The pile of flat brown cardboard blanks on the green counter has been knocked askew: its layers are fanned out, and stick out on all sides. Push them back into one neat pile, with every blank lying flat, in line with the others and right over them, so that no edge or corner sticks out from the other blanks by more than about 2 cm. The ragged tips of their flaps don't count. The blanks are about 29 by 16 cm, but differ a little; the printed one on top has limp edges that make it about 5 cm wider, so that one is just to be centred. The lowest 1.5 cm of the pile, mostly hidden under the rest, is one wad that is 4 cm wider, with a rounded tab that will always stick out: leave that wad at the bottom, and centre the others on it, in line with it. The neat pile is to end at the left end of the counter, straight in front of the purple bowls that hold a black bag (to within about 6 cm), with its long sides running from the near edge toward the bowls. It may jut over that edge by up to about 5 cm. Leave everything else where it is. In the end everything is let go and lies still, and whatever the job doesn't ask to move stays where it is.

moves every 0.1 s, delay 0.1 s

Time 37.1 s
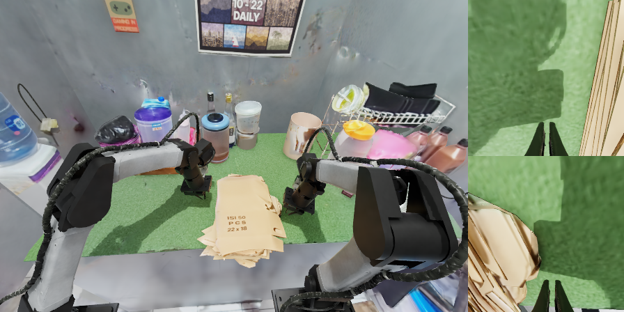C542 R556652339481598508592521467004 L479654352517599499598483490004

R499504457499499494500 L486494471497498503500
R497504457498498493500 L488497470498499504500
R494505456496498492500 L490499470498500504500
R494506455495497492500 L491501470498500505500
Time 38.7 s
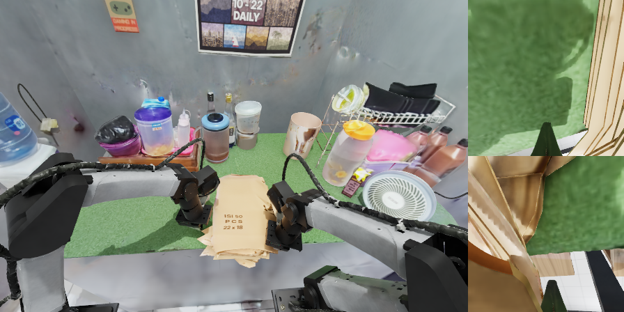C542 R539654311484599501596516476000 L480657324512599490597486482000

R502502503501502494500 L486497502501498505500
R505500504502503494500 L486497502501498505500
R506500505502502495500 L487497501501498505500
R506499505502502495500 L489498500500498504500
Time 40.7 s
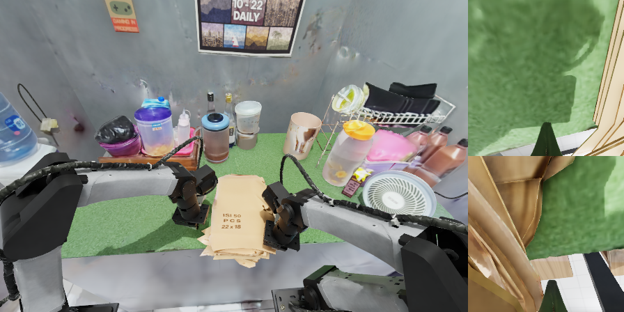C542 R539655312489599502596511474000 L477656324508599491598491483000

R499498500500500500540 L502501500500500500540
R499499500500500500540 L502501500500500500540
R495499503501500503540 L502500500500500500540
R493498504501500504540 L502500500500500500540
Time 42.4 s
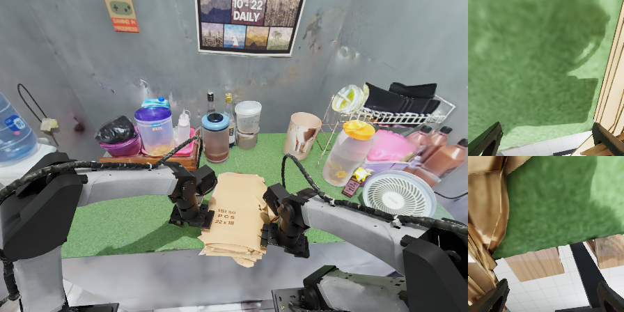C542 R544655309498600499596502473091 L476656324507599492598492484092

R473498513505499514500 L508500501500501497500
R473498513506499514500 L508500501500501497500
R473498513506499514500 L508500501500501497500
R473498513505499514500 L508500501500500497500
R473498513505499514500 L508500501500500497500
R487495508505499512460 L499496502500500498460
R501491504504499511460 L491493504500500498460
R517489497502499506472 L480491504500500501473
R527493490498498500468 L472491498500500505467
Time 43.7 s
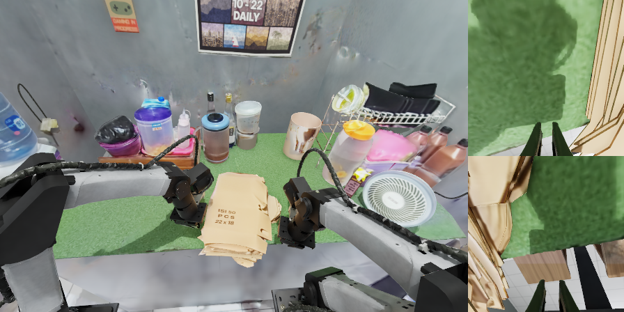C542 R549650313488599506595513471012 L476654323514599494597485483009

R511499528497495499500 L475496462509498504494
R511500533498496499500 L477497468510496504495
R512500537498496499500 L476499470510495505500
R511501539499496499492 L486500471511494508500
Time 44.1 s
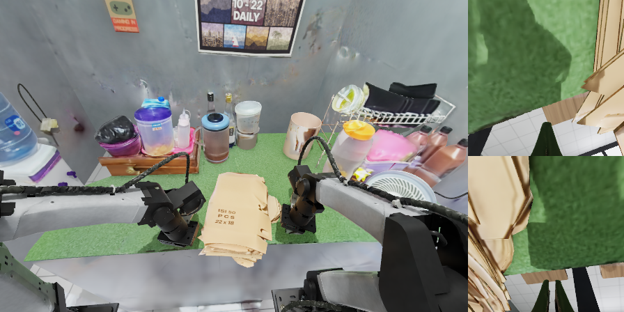C542 R552649324489599503595512472008 L473652308516599500596484479000

R511501538499495499492 L497500472512494511500
R510502534498495499500 L503501476512493513500
R508503534498494498500 L507502484511492512500
R507503535497492497500 L512501494510491512500
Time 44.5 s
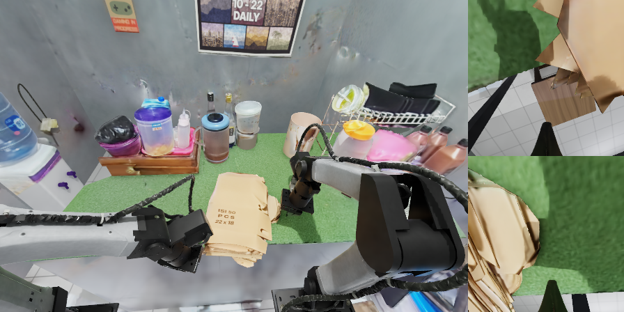C542 R555649339489599504596512474000 L479652295514599507596488476000

R506504534497491496500 L515501499510492511500
R506504534496491496500 L516501500509494511500
R506504531496491496500 L516502501509495510500
R506505530495491495500 L516503502508496510500
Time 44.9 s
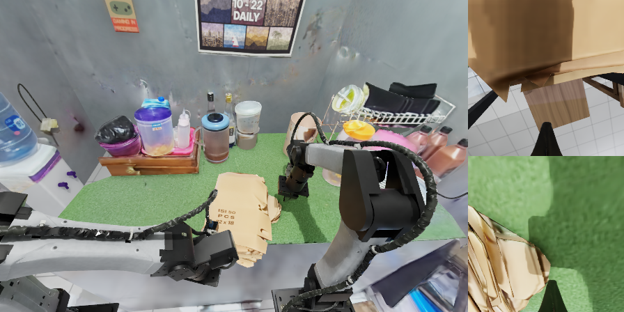C542 R555648354489599506598511481000 L492653291513598513597490478000

R506505514494493496500 L503502506508496510500
R504506514493495496500 L499503507507497511500
R501507517493496497500 L499503507507498511500
R500507527493497497500 L505504506507499511500
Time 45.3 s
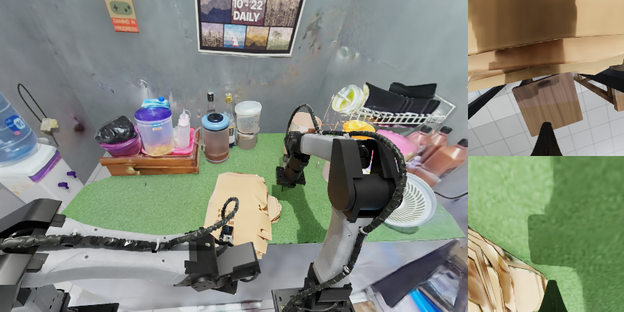C542 R555648365491599506599510486000 L502653289513598516597491478000

R495509529493498497500 L500506509506499511500
R491510526493498497500 L491506514506498511500
R487511524492498498500 L484507519506497511500
R491511510492499498500 L481505518506497511500
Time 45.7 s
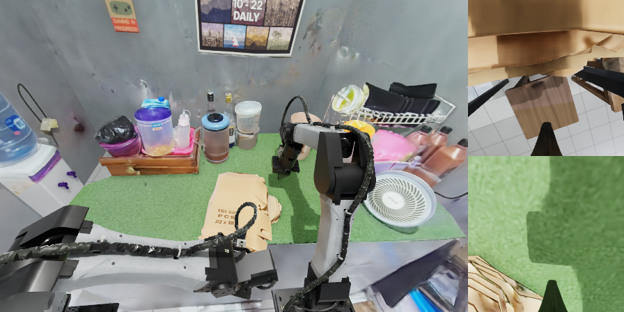C542 R553648380492599507599509488000 L510654287513598516597491476000

R488512508492500498500 L481504524506497510500
R484513508491501498500 L482502530506497510500
R478514516492501498500 L482502534506498510500
R472516516490501497500 L483501538506498509500
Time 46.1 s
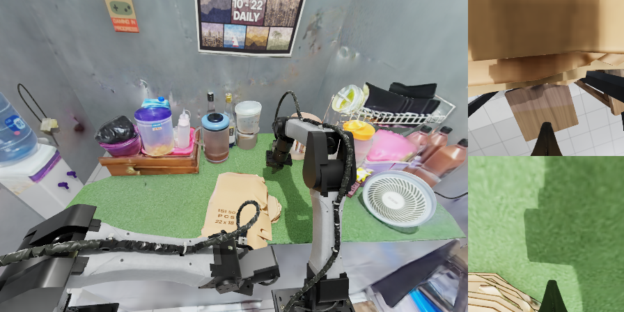C542 R548649390491599507599509489000 L511655290513598517597491477000

R470518509488501496500 L483501539507499509500
R471518504486501495500 L484501539507499509500
R483516493487501495500 L484501532507499509500
R487516485488503496500 L484501528507499509500
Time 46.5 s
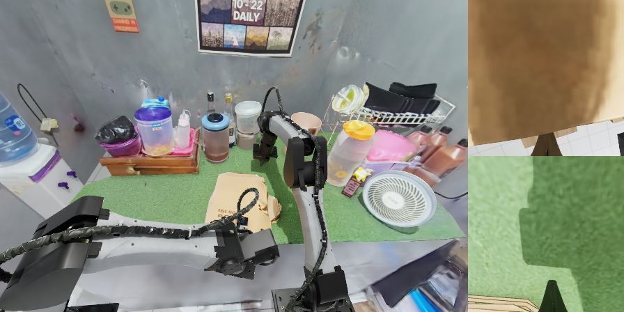C542 R536650401491599507599510490000 L512655298513597518597491479000

R490516480489504497500 L483500527508499509500
R488515486493504498500 L484500530508498508500
R488516491495504499500 L485499533509497507500
R489516491495503499500 L485499533509496507500
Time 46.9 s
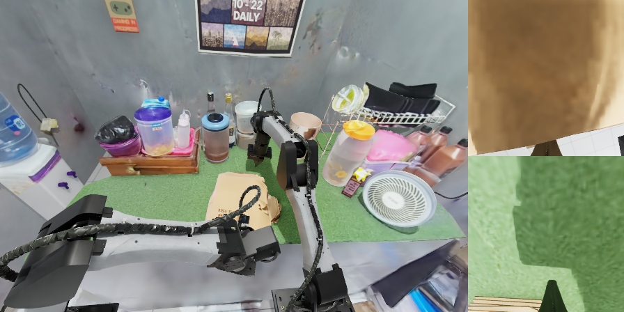C542 R531651399492600504599509487000 L512655299512598518597492477000

R490517490494503499500 L484499533510496506500
R493517491494504499500 L484499533510496506500
R493517491494504499500 L484499534510495506500
R493516491495504499500 L484498535511495506500
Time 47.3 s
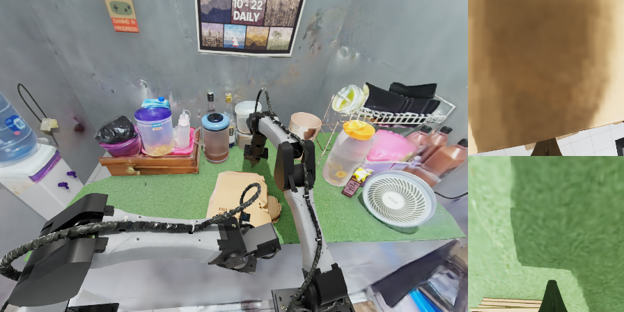C542 R528652399491600503598509484000 L513654300513597519597492477000

R492514492495504499500 L484497537511495506500
R491514492495504500500 L484497537512495506500
R495515491495503499500 L484498535511495506500
R498515491495502499500 L483498532511495507500
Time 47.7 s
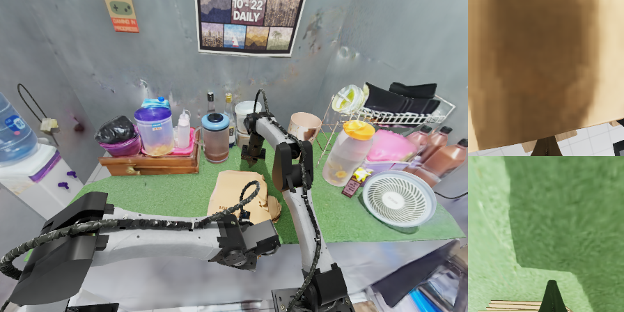C542 R525652399490599504598510481000 L514654302514597520597491478000

R500515491494501498500 L483499531511495507500
R501514490494501498500 L483499531511495507500
R502514490494500498500 L483498531511495507500
R501514491494500498500 L483499530511495507500
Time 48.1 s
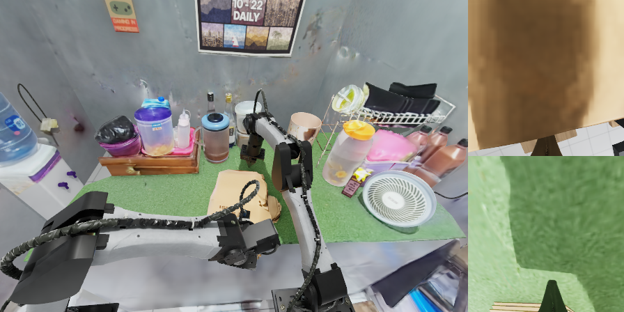C542 R525653399490599505597511480000 L514654303514597521597491478000

R501514491494500498500 L484499525510496507500
R501511492495500498500 L486501517508497507500
R501503495 L487502512506498506500
R501496499 L489502509505498505500
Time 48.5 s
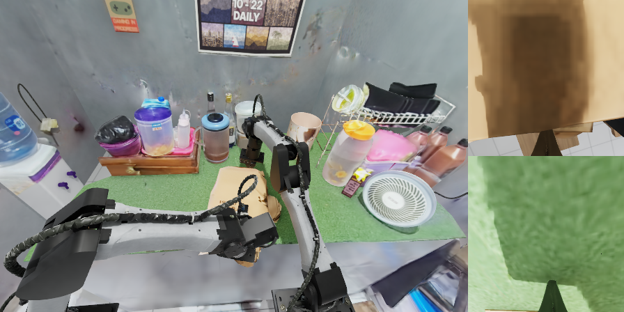C542 R525657397491600499597508479000 L513653308512596526598493480000

R501495500 L490502507504499504500
R501495501 L492502504503499504500
R501495501 L492503503501499503500
R501495501 L493503502501499503500
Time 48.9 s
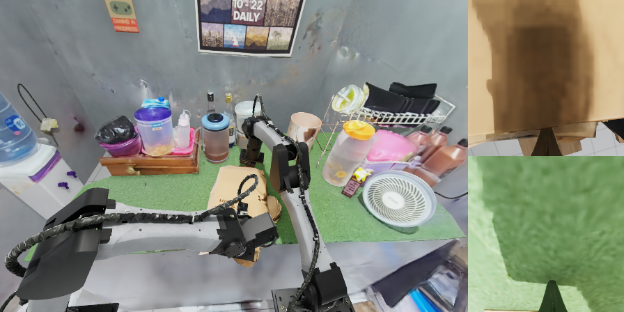C542 R525657397492600499597508479000 L512653309511595529598495480000

R501496500 L493503502501499503500
R501496500 L493503502501499503500
R501496500 L493503502501499503500
R501496500 L493502502501499503500
R500496500 L493502502501499503500
R500496500 L493502502501499503500
R500496500 L493503502501499503500
R500497500 L493503502501499503500
L493503501
L494503500
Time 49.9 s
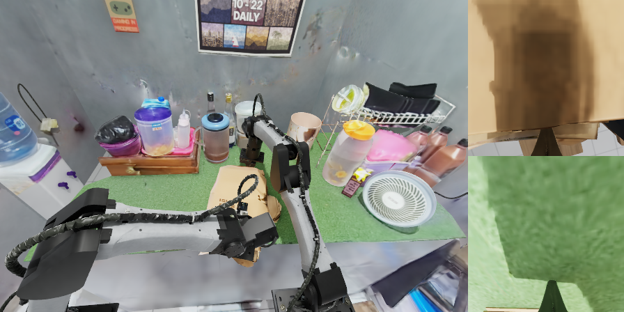C542 R525656397491600500597508479000 L512653310510595530598496480000

L494503500
L494503500
R500500497499500500500 L494503494493501504500
R499500494497500500500 L493503489486502506500
R498501488496500500500 L493502485481503508500
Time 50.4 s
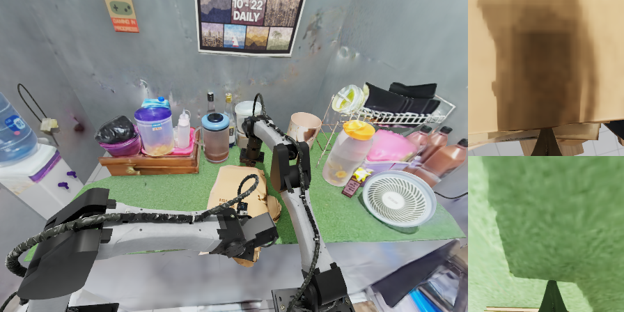C542 R525656397491600500597508479000 L511653310509595529598497480000

R497501482496500499500 L493502479477503508500
R495501475492500498500 L493502479481503506500
R492502470489499498500 L494502479484503504500
R490505466486499498500 L498501479488503501500
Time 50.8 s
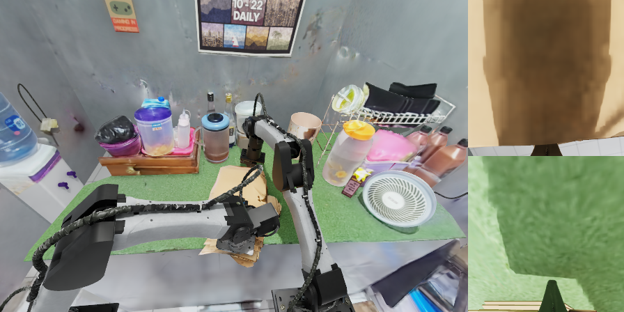C542 R525655394492600499597507478000 L509653310501598518598503480000

R489506461484498498500 L503501479489503500500
R489506459483498499500 L505501479490503499500
R490507456483498499500 L506500480491503498500
R490507455482498499500 L508500482492502497500
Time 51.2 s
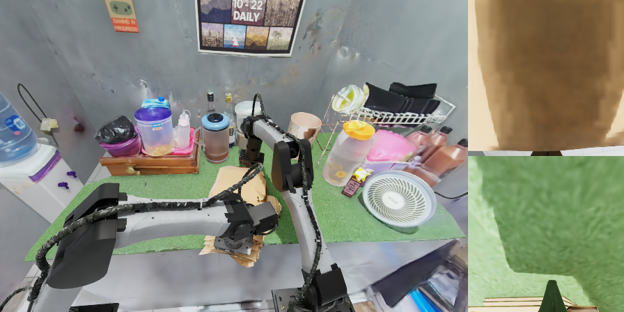C542 R524654392493600498597506478000 L507653309498599514598505480000

R490508455482498499500 L509500485494502496500
R490509459482498499500 L510498490496502495500
R491509459482499500500 L510497493498501496500
R492510458482499500500 L508497497499501496500
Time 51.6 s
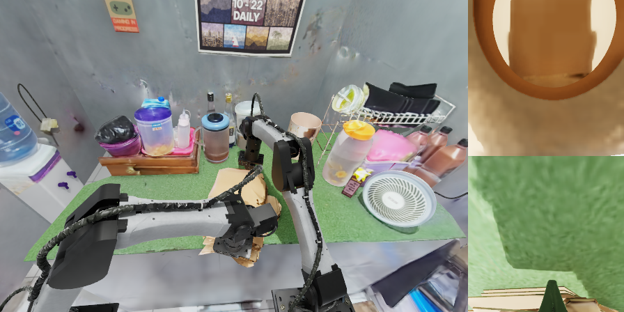C542 R523654389494600495597505478000 L507654306497600508598505479000

R492510457482499500500 L507497499500500497500
R491510458482498500500 L506497501501500497500
R491511460482498500500 L504497502
R492511461482498500500 L503497504
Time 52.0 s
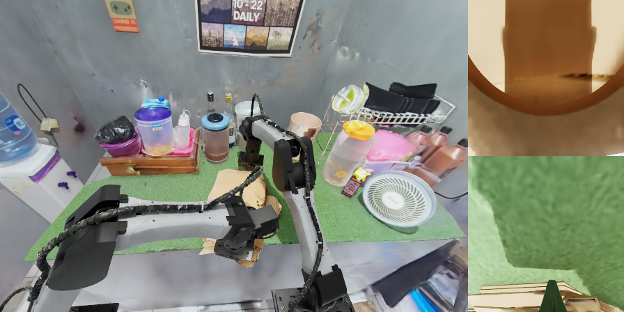C542 R523653388494600494597505478000 L508654304499600506597503478000

R492511461482498500500 L502497504
R492511461482498500500 L502497504
R492511461482498500500 L502497503
R492511461482498500500 L502497503
R492511461482498500500 L502497503
R492511461482498500500 L502497503
R492511461482498500500 L502497503
R492511461482498500500 L502497503
R492511461482498500500 L502497503
R492511461482498500500 L502497503
R492511461482498500500 L502497503
R492511461482498500500 L502497503
R492511461482498500500 L502498503
R492511461482498500500 L502498503
R492511461482498500500 L502498503
R491510457480498500500 L501498501
R491509453478498501500 L501498499502500499500
R490509451476498501500 L501498498
R490508448475498501500 L499498497503500499500
R490508445474498501500 L496500496
